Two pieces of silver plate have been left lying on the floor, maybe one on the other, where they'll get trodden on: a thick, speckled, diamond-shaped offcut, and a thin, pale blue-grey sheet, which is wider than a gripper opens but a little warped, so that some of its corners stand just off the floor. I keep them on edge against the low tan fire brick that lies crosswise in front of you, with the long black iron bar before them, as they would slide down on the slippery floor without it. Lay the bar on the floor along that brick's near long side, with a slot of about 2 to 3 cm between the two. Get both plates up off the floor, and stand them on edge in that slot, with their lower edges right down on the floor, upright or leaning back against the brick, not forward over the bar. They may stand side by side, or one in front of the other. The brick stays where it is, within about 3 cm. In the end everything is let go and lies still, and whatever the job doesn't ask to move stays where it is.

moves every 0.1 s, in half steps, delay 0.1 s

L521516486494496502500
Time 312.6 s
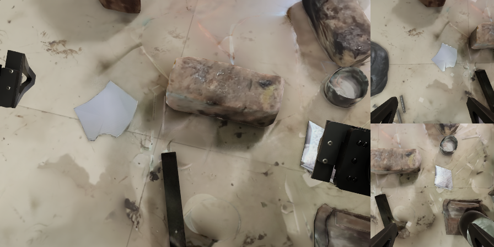C569 R553617284508588546597504477092 L433618316513589545596499474092

L544532473490492501500
L559542460485488500500
L558538456487482500494
L552530456492478500494
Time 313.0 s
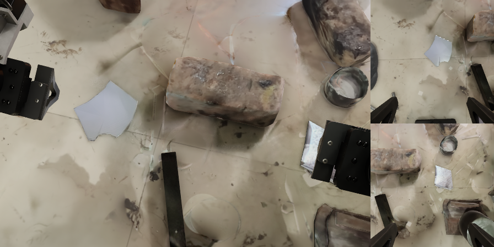C569 R553617284508588546597504477092 L441625312512592536596498472091

L549528454494476500500
L550530456494474500500
L550532458492474500500
L549532461492474500500
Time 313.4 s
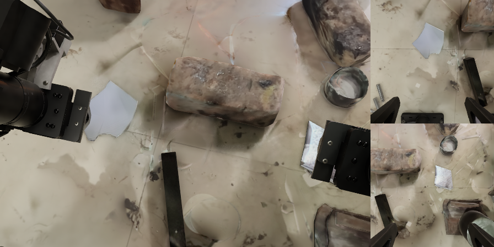C569 R553617284508588546597504477092 L452632304509595529597498477087

L549536463492472500493
L551542462490472501493
L554546463487474504500
L556550465487474504500
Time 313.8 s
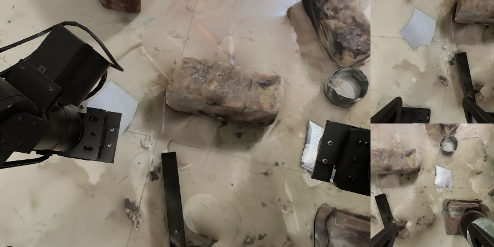C569 R553617284508588546597504477092 L462637297507597524599497484081

L556550465487474504500
L554548463487474504500
L554548463486474502494
L556550463484476503494
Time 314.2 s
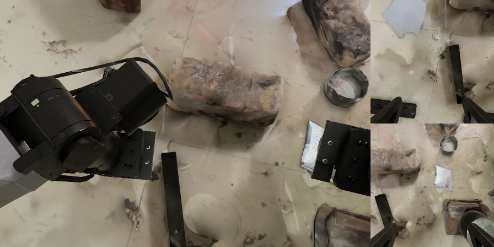C569 R553617284508588546597504477092 L472645291503598517600498492079

L557550458484478503500
L562550455482478501500
L563550450480478502500
L561552451480478502500
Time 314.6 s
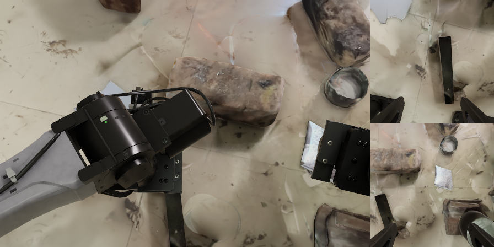C569 R553617284508588546597504477092 L483652285501599511600499499075

L552552458482480501494
L542548467485484498494
L531544472487486500500
L520538475488488501500
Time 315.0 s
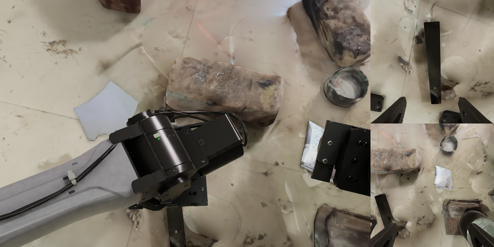C569 R553617284508588546597504477092 L491660280500600505600499506070

L511536480490492503500
L502534485492494502500
L496532487493496504500
L494530487495498504500
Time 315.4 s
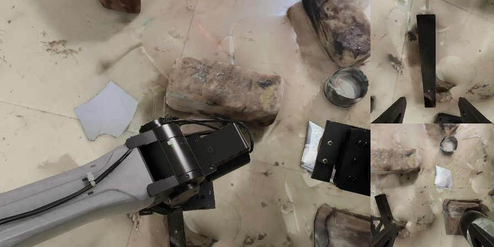C569 R553617284508588546597504477092 L494665279501600503600499509070

L496528487495498504500
L494528487495498504500
L497526488495498504500
L495522489493498504500
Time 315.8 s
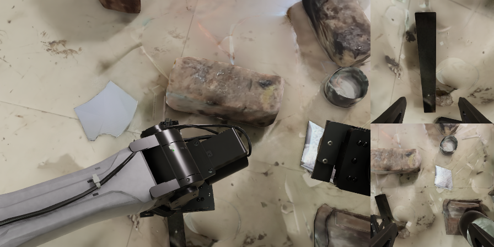C569 R553617284508588546597504477092 L494668279501600503600498510070

L494518487493500504500
L492514488493500506500
L490512486493500506500
L490510486493500506500
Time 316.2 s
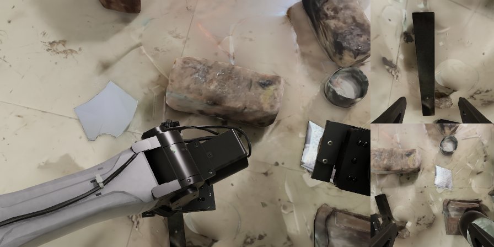C569 R553617284508588546597504477092 L494669279502600503600498510070

L490510486493500506500
L490508488493500506500
L491506490495500506500
L491502492
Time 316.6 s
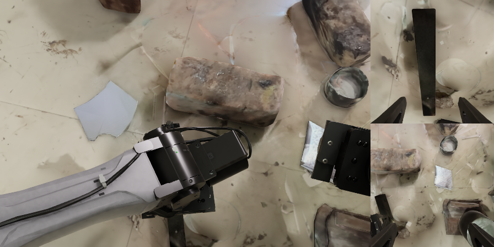C569 R553617284508588546597504477092 L494670278501600502600499509070

L492500494
L491500496
L491500496
L491500496
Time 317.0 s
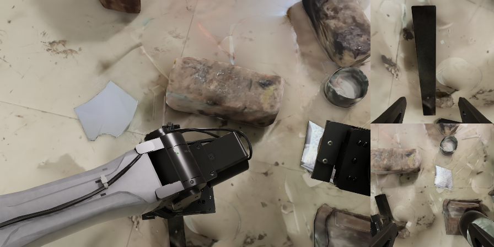C569 R553617284508588546597504477092 L494671278501600501600499509070

L493500498
L496500499
hold
hold
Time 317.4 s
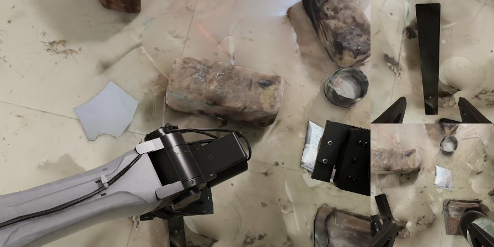C569 R553617284508588546597504477092 L493671277499600500600501510070

hold
L497528505
L494558508502498499500
L499562511
L517562516504498491491
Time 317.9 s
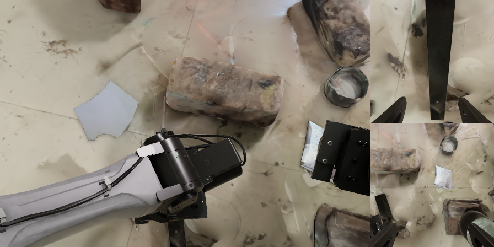C569 R553617284508588546597504477092 L489676275494600498599506510070

L531558520506498486491
L531546520506498486485
L529530521506498486490
L527512519507498488460
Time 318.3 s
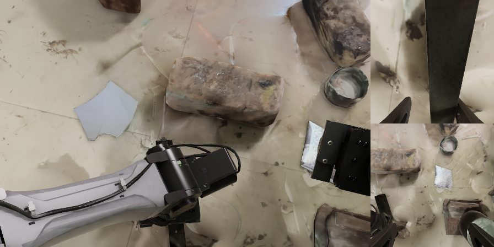C569 R553617284508588546597504477092 L489685275495600498599506510054

L520504519505498490460
L507502517505498496465
L502502514506498498471
L503502516506498498471
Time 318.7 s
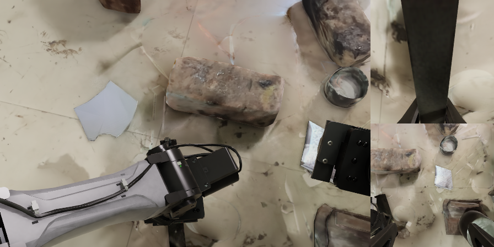C569 R553617284508588546597504477092 L492685276499600498600501510031

L503502516506498498471
L507468525506516498490
L513434536506532498490
L518426547506548498490
L529420556507558494490
L538422558508562485490
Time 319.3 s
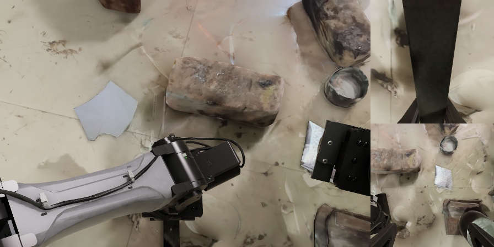C569 R553617284508588546597504477092 L491685277493600495600507499030

L543424554511566482490
L542426552511566480490
L540426551511566482490
L539428555511566482490
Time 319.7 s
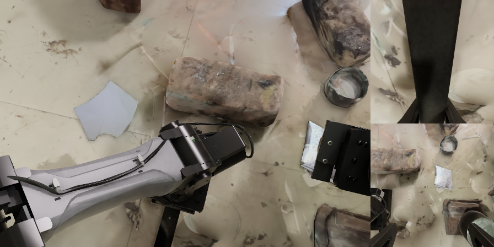C569 R553617284508588546597504477092 L493684282493600494595505470030

L540428557511564482490
L542430559511566482490
L542430559511566482490
L542432559511566480490
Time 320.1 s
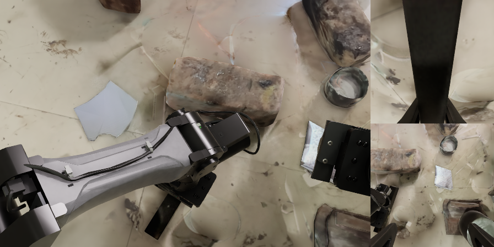C569 R553617284508588546597504477092 L495684286492600494583503445030

L540432557511566482490
L539432555511566482490
L539432555511566482490
L539432555509566483490
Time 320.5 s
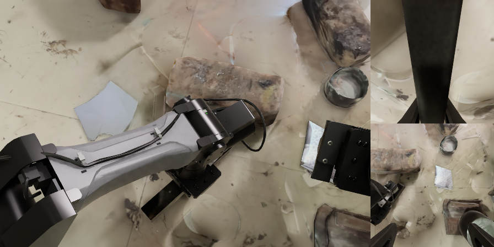C569 R553617284508588546597504477092 L498684291493600494565500424030

L537430556509566483490
L537430554509568483490
L535430554510568485490
L536430552510568485490
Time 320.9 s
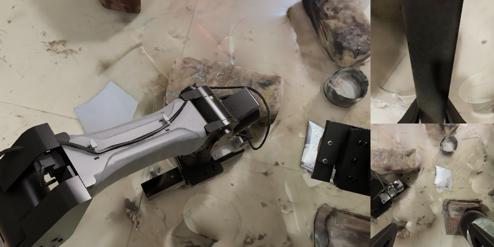C569 R553617284508588546597504477092 L501685297493600494540497409030

L535430550510568485490
L534430551510568485490
L531430549510566485490
L532432551510566485490
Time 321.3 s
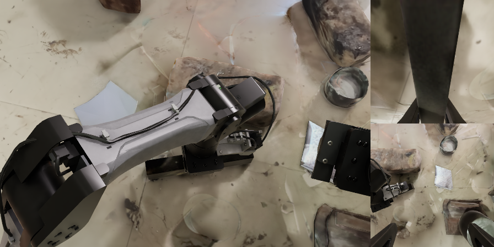C569 R553617284508588546597504477092 L504685301493600494512495401030

L532434551509568483490
L538438558511554482490
L538442560511538482490
L540446559511526482490
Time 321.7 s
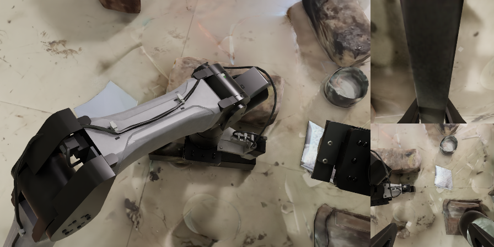C569 R553617284508588546597504477092 L505685305492599493487492401030

L540448557513516482490
L539450553513512482490
L538454551513508482490
L537456554515506481490
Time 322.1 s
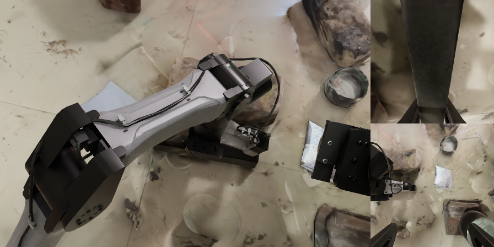C569 R553617284508588546597504477092 L507685308491599493480491402030

L537458554515504481490
L537460556515504481490
L537462554515502481490
L534462551517502480490
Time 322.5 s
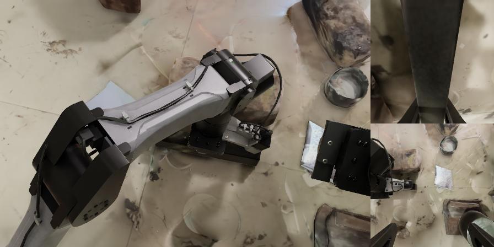C569 R553617284508588546597504477092 L508685310491599492479490403030

L531462547518502482490
L531462547518502482490
L531462547518502482490
L531462547518502482490
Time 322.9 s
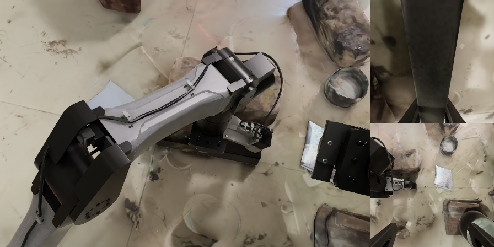C569 R553617284508588546597504477092 L508685310491599492479490403030

L529462543516502483490
L527462536514502483490
L524464524512502484490
L520464511509502487490
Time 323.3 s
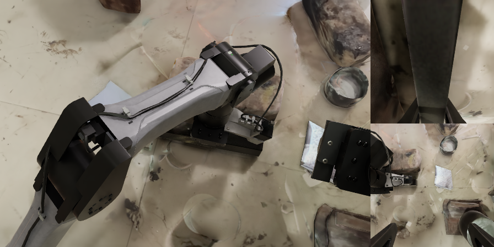C569 R553617284508588546597504477092 L510685315494600496479495402030

L514466498504502491490
L512468492502502493490
L512468492502502493490
L508470493502500493490
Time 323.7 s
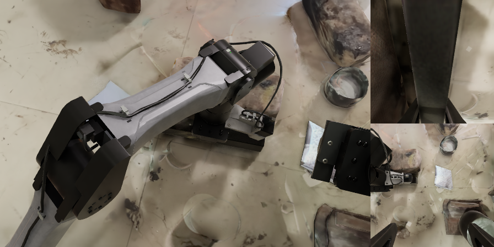C569 R553617284508588546597504477092 L511685317496600498478497402030

L505472494
L503474495
L503474495
L501474498
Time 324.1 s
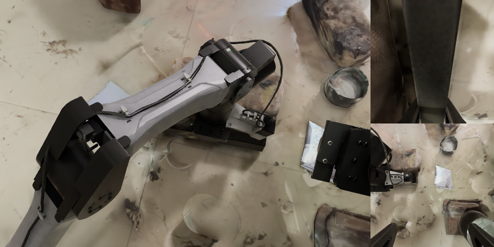C569 R553617284508588546597504477092 L511684317497600498478497402030

L501476498
L499482498
L499490496
L497502497
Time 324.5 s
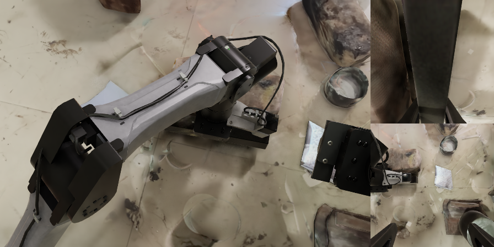C569 R553617284508588546597504477092 L512681317500600500478500402030

L494508495
L495508497
L498508499
L498508499
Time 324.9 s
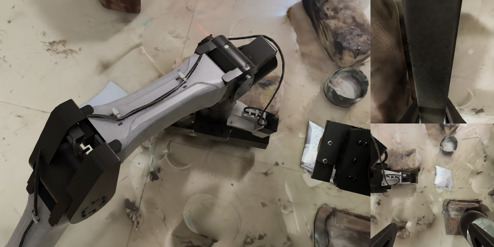C569 R553617284508588546597504477092 L512680317499600500478500402030

L498508501
L498508501
L498508501
L498508501
L498512501
L499518502
L499522502
L499528504
L499534504
L499538504
L499542504
L499546502
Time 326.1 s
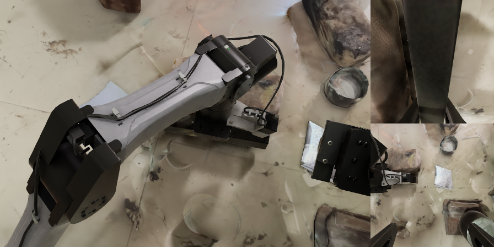C569 R553617284508588546597504477092 L512680317499600500478500402030

L497550503
L497548503
L499542504
L499538504
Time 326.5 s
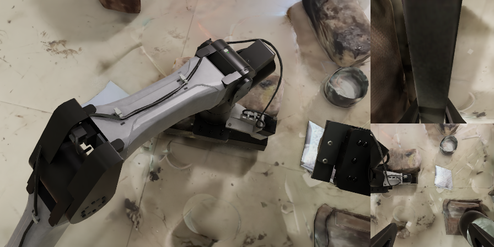C569 R553617284508588546597504477092 L511683316499600500478499402030

L501536504
L499536504
L499536502
L497536503
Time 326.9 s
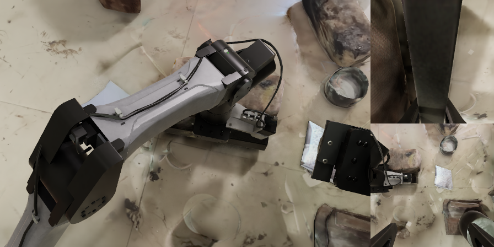C569 R553617284508588546597504477092 L512683317500600500478500402030

L496532501
L498526501
L498524499
L497522497
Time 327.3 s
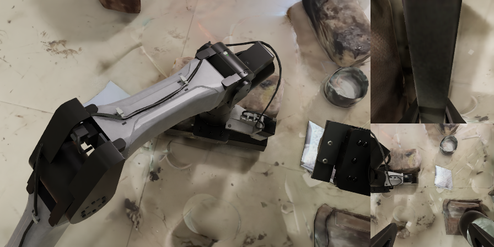C569 R553617284508588546597504477092 L512684317500600500478500402030

L498522499
L498522499
L498520499
L497520497
L498518499
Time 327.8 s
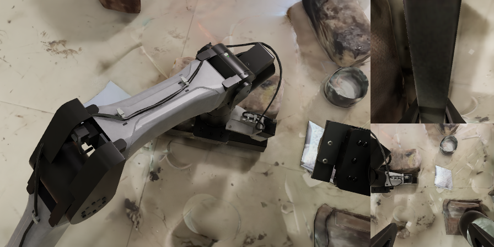C569 R553617284508588546597504477092 L512684317499600501478500402030

L498518499
L498516499
L498512499
L498512499
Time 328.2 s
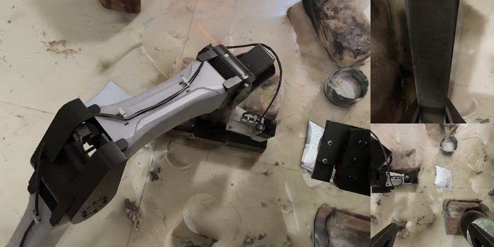C569 R553617284508588546597504477092 L512685317499600500478500403030

L498512499
L498510499
L498510499
L498510499
L498510499
L498510499
L498510499
L498510499
L498510499
L498510499
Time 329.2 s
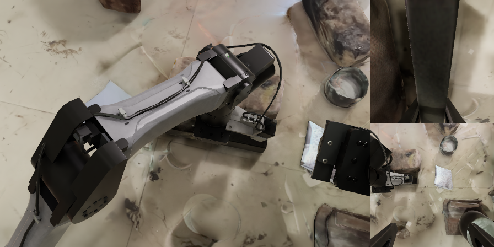C569 R553617284508588546597504477092 L512685317499600500478500403030

L498510499499500502524
L498508499498500501524
L497508497499500502521
L492500500
L490498503
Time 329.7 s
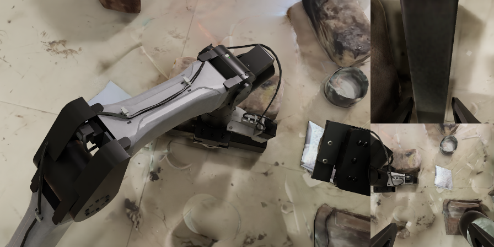C569 R553617284508588546597504477092 L513686316501600498478498402052

L490498503
R508526514494500502500 L490488503
R516552527488500501500 L492478502
R526574538484500503500 L495468504
R525560536488500501500 L495466504
R526556538491498498500 L495458504
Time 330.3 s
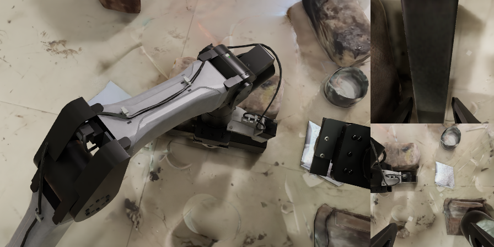C569 R555625287505592540597505477092 L513686316501600498478498402053

R526556540491498498500 L494454502
R529570543487498498500 L493448498
R525560536489498499500 L491456496
R525560536489496497500 L484444482502500501500
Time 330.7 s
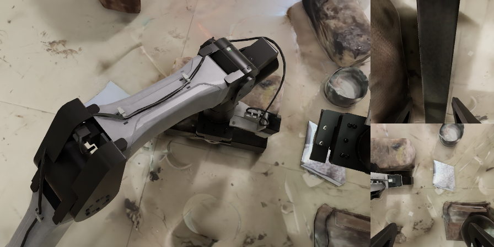C569 R559635293503594534597505476092 L514682317501600500478500402053

R526560538489496497500 L480426468505500496500
R529570543487496498500 L477406459507500494500
R523562535487496500500 L480402460508500491500
R522562533487496500500 L475398470510498485500
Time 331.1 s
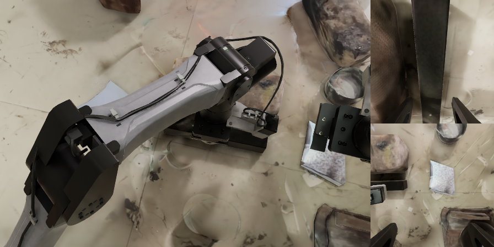C569 R562645298502596527597504476092 L512678316502600500478501402053

R523562535487496500500 L462412471509494483500
R526574540483496499500 L455420474508492479500
R523558535487496500500 L472428483510492476500
R524550539491494496500 L469434501508488471491
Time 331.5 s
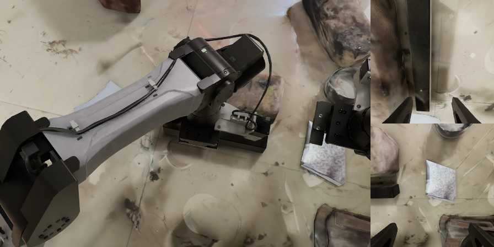C569 R565657303500598518597505475092 L506671312505600503480504402053

R526546545491494496500 L465446508507486467491
R529556550489494497500 L453452512504486463495
R524550539489496499500 L469452507505490467500
R519558530489496499500 L469446509508490462493
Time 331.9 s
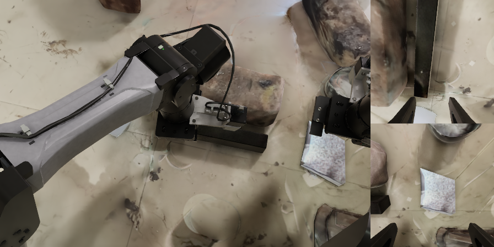C569 R569666309499599512597504476092 L497668314514599505490506401045

R517558528489496499500 L464448511509490458493
R517556528491496498500 L459450508509490458500
R513564521493496498500 L451446518510488455493
R506564513497494497500 L454444520513490450493
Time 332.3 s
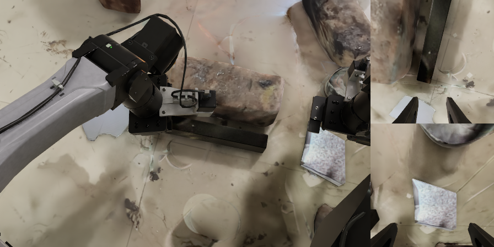C569 R572676312498600507597503476092 L487667317526596508502507400037

R502552508499494496500 L466448512510494457500
R498540501498496499500 L464448513512494457493
R498528499496496499500 L463446515514494454494
R498518499496496499500 L469450507513498459500
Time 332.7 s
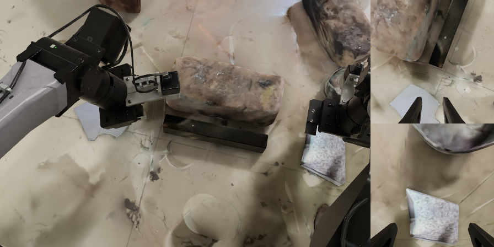C569 R573682314500600508597502476092 L477666321540591512514507401027

R494518495494496500500 L460446514515494458493
R493518492492496502500 L460444514518496453493
R493518490492496502500 L469448507515498458500
R493516490492496502500 L460446512517496458493
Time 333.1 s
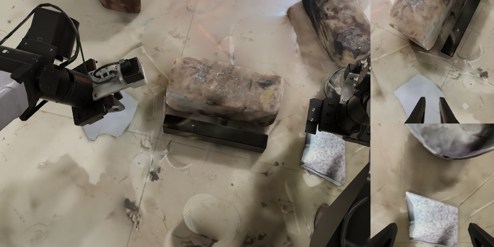C569 R573682314500600509597502477092 L466665325552584518526505404020

R495510491494498502500 L462444513519496457493
R496504495 L471446507518498461500
R499502496 L465444508518496461495
R499502496 L469444509520498461500
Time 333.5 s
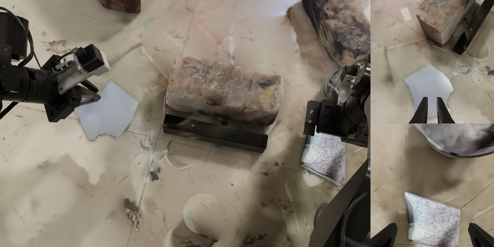C569 R573684314500600507597502478092 L455663329561575525536502407012

R499500496 L469446507518496461500
R499500496 L484454501516500470500
L495458497515504475494
L499464496514506475494
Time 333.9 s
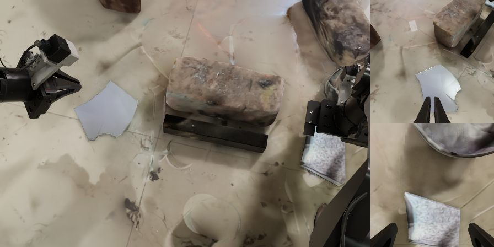C569 R573684314500600507597502478092 L448660332568565533543500410003

L493468496512502478500
L493472496508502479500
L498476494507504481500
L501478496507504481500
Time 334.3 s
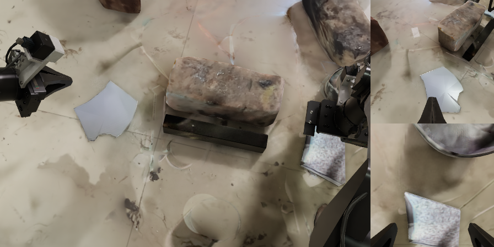C569 R573684314500600507597502478092 L444658333572559537546499411000

L501476496508504483500
L499474498509504483500
L501474498510504485500
L505474496509506487500
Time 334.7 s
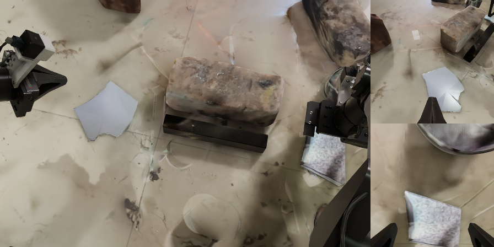C569 R572684314499600506597502478092 L441658334573556538548497412000

L511474495509506489500
L512476492510508491500
L512474492508506491500
L512476492508506491500
